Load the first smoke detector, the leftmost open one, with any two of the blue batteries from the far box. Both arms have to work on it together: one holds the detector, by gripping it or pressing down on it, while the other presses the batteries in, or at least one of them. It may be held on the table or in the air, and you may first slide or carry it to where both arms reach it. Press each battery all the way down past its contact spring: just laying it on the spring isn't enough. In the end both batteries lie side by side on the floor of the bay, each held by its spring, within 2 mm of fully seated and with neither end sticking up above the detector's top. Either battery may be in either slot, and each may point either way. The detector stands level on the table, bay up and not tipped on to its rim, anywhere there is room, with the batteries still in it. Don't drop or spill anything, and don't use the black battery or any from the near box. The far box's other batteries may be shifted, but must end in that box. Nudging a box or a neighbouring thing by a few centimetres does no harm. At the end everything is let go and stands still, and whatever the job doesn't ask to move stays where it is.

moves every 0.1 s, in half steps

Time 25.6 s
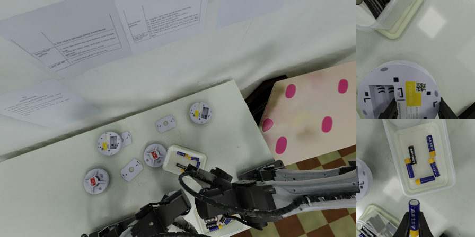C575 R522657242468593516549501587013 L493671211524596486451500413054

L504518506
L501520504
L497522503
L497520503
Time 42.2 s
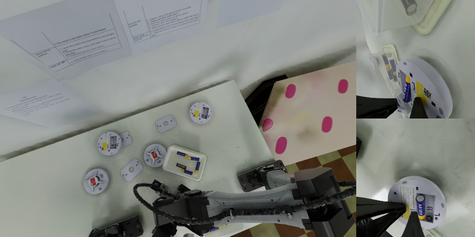C575 R497670221474595484548527584000 L496674211541565564466576444000

R511520506 L474534489490506518500
R507520505 L474532489490506518500
R503520503 L474532489490506518500
R501520503 L474532489490506518500
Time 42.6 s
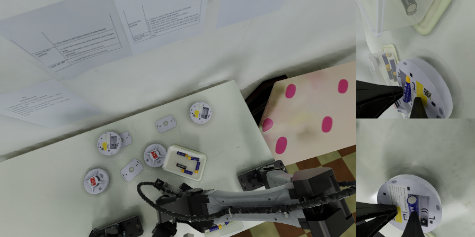C575 R498673221476596484548526584000 L496674211541565564466576444000

R499522502 L474534489490506518500
R501526503 L474534489490506518500
R504532501 L474532489490506518500
R508534503 L474534489490506518500
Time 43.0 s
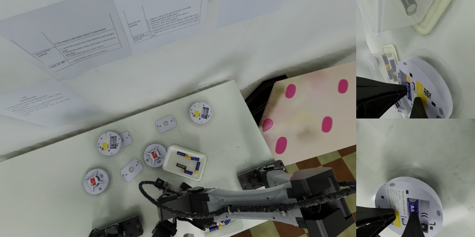C575 R498675221473595483548528583000 L496674211541565564466576444000

R510536501 L474534489490506518500
R512540502 L474534489490506518500
R514546503 L474532489490506518500
R516552503 L474532489490506518500
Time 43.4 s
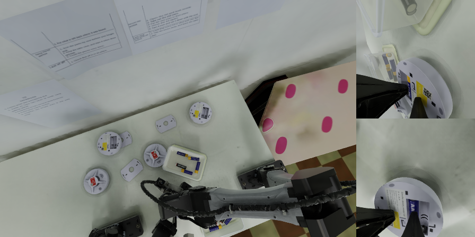C575 R498676221471594482547530583000 L496674211541565564466576444000

R500500500500500500500 L474532489490506518500
L474534489490506518500
L474534489490506518500
L474532489490506516500
R500478500 L474532489490506518500
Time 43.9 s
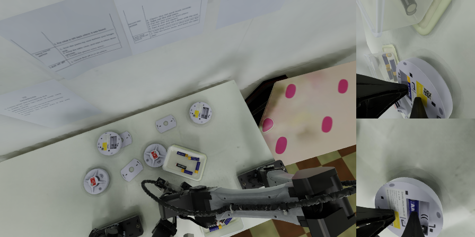C575 R498675221471594482547530583000 L496674211541565564466576444000

R500456500 L474534489490506518500
R509426522501492498521 L474534489490506518500
R516406544501484498521 L474532489490506518500
R530418570499478497514 L474532489490506516500
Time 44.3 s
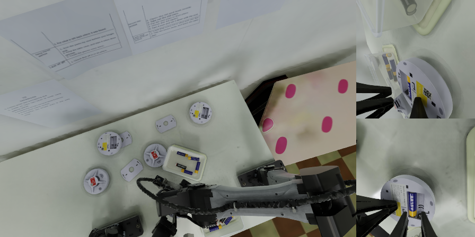C575 R498668226474595482546528584019 L496674211541565564466576444000

R540438580499472496500 L474534489490506518500
R550464575498466493500 L474534489490506518500
R552478569499464491500 L474534489490506518500
R546476567498464495500 L474532489490504516500
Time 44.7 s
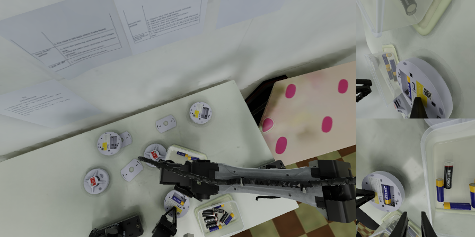C575 R504665240482596480539525589020 L496674211541565564466576444000

R529474544497470501500 L474534489490504516500
R524474540499476504500 L474532489490504516500
R524478540498480506500 L474532489490504518500
R520500535498484506500 L474532489490504516500
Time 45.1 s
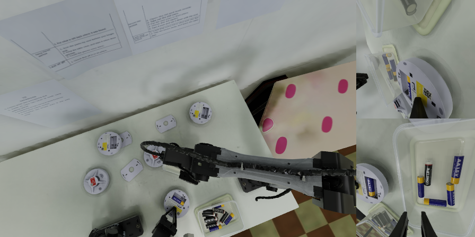C575 R507664249485597479531525592020 L496674211541565564466576444000

R513520528498488506500 L474534489490504516500
R508538501499488504500 L474532489490504516500
R500544487497492503500 L474532489490504518500
R492540482496494505500 L474534489490504518500
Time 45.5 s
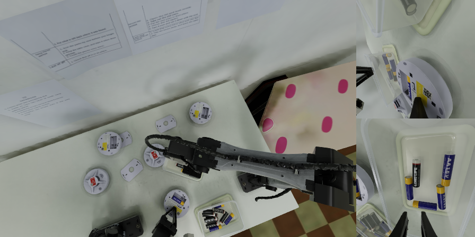C575 R510670252487597478529525593020 L496674211541565564466576444000

R488534481498496506500 L474532489490506516500
R489520483497496508500 L474532489490506516500
R490516486498498506500 L474534489490504518500
R493514489 L474534489490504518500
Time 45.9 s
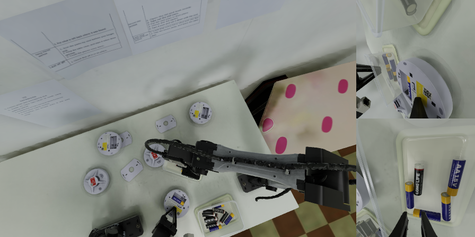C575 R508674250485597479526525593020 L496674211541565564466576444000

R496518488 L474532489490504518500
R498520487 L474532489490506516500
R497520484 L474532489490504516500
R497518484 L474534489490504518500
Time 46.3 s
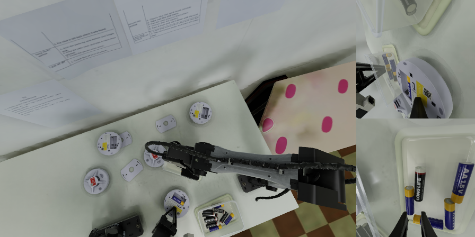C575 R508677249485597478526525593020 L496674211541565564466576444000

R498512487 L474534489490506518500
R499506491 L474532489490506516500
R500502494 L474532489490504516500
R501502492 L474532489490504518500
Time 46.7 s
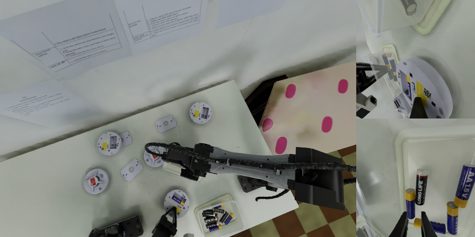C575 R507678249485596478526525593020 L496674211541565564466576444000

R503502492 L474532489490504518500
R503502492 L474532489490504516500
R503502491 L474532489490506518500
R503502492 L474532489490504516500
R503502491 L474534489490506518500
R503502492 L474532489490506516500
R503502492 L474532489490504516500
R503502492 L474534489490504518500
R503502491 L474532489490504518500
R503502492 L474532489490504516500
R503502492 L474532489490506516500
R503500492 L474534489490506518500
R503500492 L474532489490504518500
R503500492 L474534489490504518500
R503500492 L474532489490504516500
R503500492 L474532489490506516500
R503500492 L474532489490504518500
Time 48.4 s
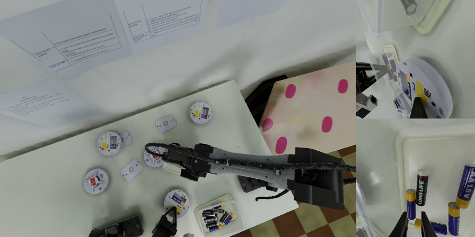C575 R508678248485596478526525593020 L496674211541565564466576444000

R502500494 L474534489490504518500
L474532489490504516500
L474532489490506516500
L474532489490504518500
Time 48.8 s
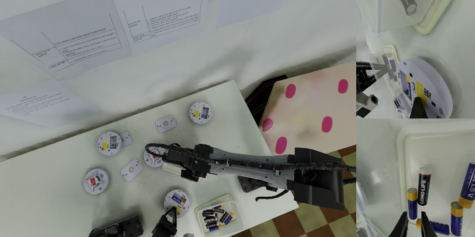C575 R508678248485596477526526593020 L496674211541565564466576444000

L474532489490504518500
R501502498 L474534489490504516500
R503506497 L474532489490504516500
R503510497 L474532489490504518500
R503510497 L474532489490504518500
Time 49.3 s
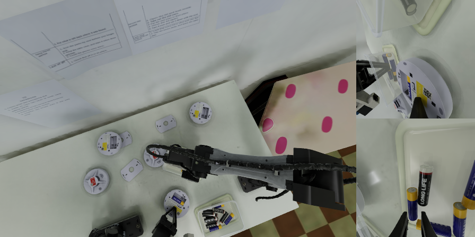C575 R509680247485596477526526593020 L496674211541565564466576444000

R499512497 L474532489490504516500
R496514499 L474532489490506516500
R496510501 L474532489490506518500
R495514502 L474534489490504518500
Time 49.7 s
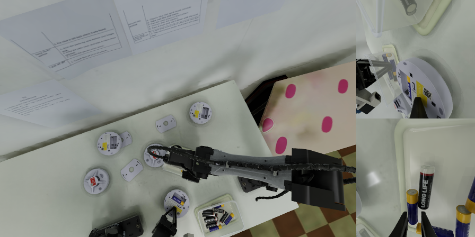C575 R509681247484596477526526593020 L496674211541565564466576444000

R497518501 L474534489490504516500
R497518501 L474532489490504516500
R500520500 L474532489490504516500
R497520501 L474532489490504518500
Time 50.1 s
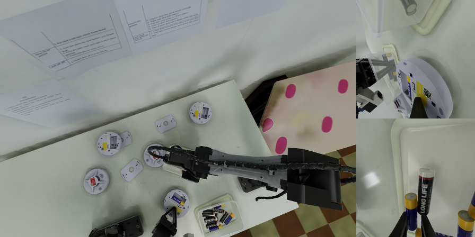C575 R508683247484596477526526593020 L496674211541565564466576444000

R498520499 L474532489490504518500
R500500500 L474534489490504518500
L474532489490504516500
L474532489490504516500
L474532489490506518500
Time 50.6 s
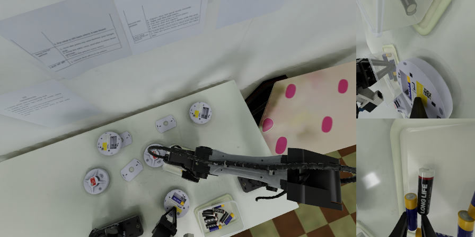C575 R508683247484596477526526593020 L496674211541565564466576444000

R500500500500500500480 L474534489490506518500
R500500500500500500480 L474532489490504518500
R500500500500500500487 L474532489490504516500
R500500500500500500487 L474532489490504516500
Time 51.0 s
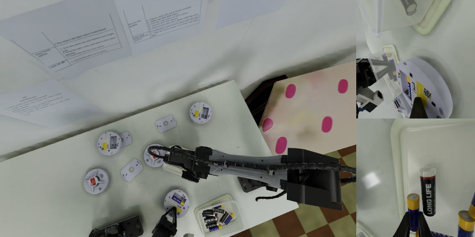C575 R508683247484596477526527593013 L496674211541565564466576444000

R500500500500500500487 L474534489490504518500
L474532489490504518500
L474532489490506518500
L474532489490506516500
L474534489490504518500
L474534489490504518500
L474532489490504516500
L474532489490506516500
L474532489490504518500
R502478505 L474534489490506518500
R504456512 L474534489490504518500
R509418522 L474534489490504518500
R507382528 L474532489490506516500
R503368520500502500490 L474532489490504516500
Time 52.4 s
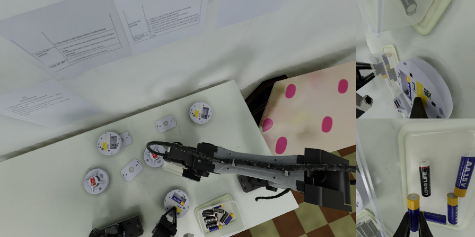C575 R509672249483596477527527593013 L496674211541565564466576444000

R509374503499504491490 L474534489490504518500
R511422464497510478490 L474532489490504518500
R513464434494518468490 L474532489490504516500
R510494423493520466490 L474532489490506516500
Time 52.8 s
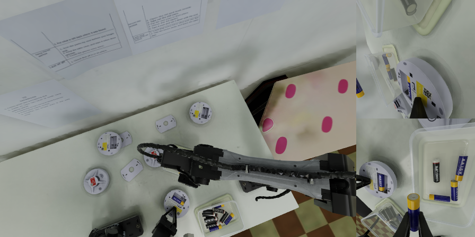C575 R506660243487596476530527591013 L496674211541565564466576444000

R503510427494526462490 L474532489490504518500
R493508432496530464490 L474532489490504518500
R484500431496530471490 L474532489490504516500
R484506433496526475490 L474532489490504516500
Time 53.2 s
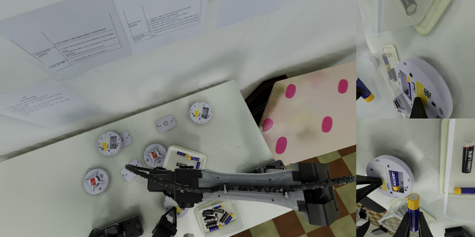C575 R505663231500597474543523587013 L496674211541565564466576444000

R487510447495524479490 L474532489490506518500
R489516460496520482490 L474532489490504518500
R490512469497516484490 L474534489490504518500
R490506475498512489490 L474532489490506516500
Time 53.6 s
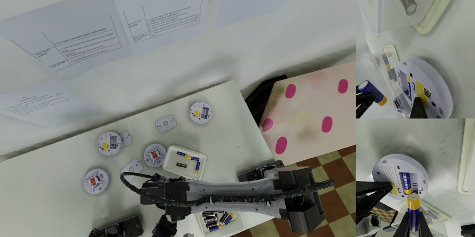C575 R503666224506596472552521583013 L496674211541565564466576444000

R492508487498508493490 L474532489490504516500
R495510496500506494490 L474534489490504518500
R493514502 L474534489490506518500
R492518504 L474532489490506518500
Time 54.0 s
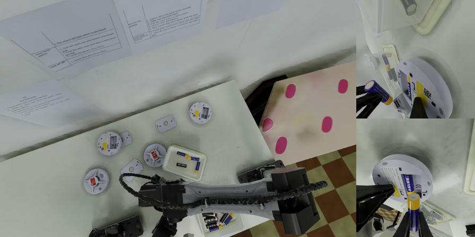C575 R503668222508595471554520582013 L496674211541565564466576444000

R490518505 L474532489490504516500
R490518505 L474532489490504518500
R494516506 L474534489490506518500
R496512505 L474532489490506518500
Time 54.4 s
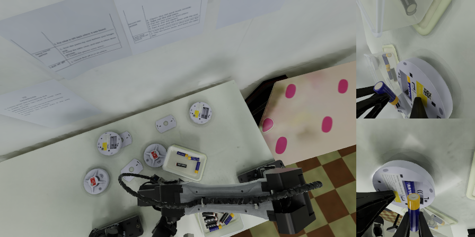C575 R501670222507595471554521582013 L496674211541565564466576444000

R500508506 L474532489490504518500
R502508505 L474532489490504516500
R502508505 L474532489490504516500
R502508505 L474534489490504518500
R504508508 L474534489490504518500
R504508508 L474532489490506518500
R504508506 L474532489490506516500
R504508506 L474532489490504516500
R504508506 L474532489490504518500
R504508506 L474532489490504518500
R504508506 L474532489490506518500
R504508506 L474534489490504518500
R504506506 L474532489490506518500
